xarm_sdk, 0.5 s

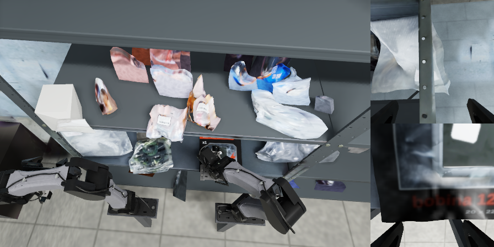R 166 -113 400, 27 -2 -96, 2 -100 2, 80. L 107 515 598, 83 1 -56, 1 100 4, 92. Camera -179 15 1444, 50 1 -87, 6 -100 2
right.set_servo_cartesian([166.4, -112.7, 399.8, 178.7, -15.6, 1.4])
right.set_gripper_position(740)
left.set_servo_cartesian([107.3, 515.3, 598.0, 176.4, 56.0, 176.6])
left.set_gripper_position(850)

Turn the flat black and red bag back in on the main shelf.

right.set_servo_cartesian([181.1, -103.9, 400.0, 180.3, -19.1, -0.4])
right.set_gripper_position(743)
left.set_servo_cartesian([107.3, 515.2, 598.1, 176.4, 56.0, 176.6])
